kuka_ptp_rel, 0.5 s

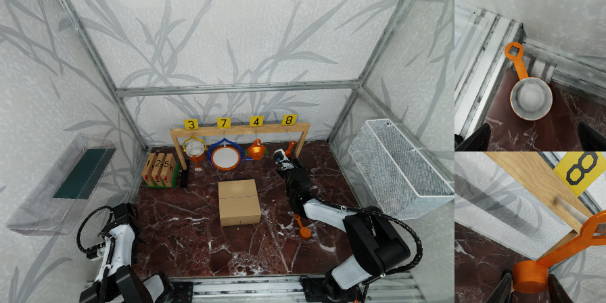R joints 22 95 45 49 29 -39, 465 -212 220, 99 -14 -3, -9 -77 63, 35. L joints 31 70 40 -54 -31 -81, 123 477 74, -19 49 -85, 92 38 1, 90. Camera -54 50 869, 65 1 -76, -2 -100 -3

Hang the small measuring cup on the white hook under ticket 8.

R: PTP_REL {A1 -0.43, A2 2.20, A3 1.09, A4 1.17, A5 -0.46, A6 -0.01}
R: GRIP(0.0)
L: GRIP(90.5)
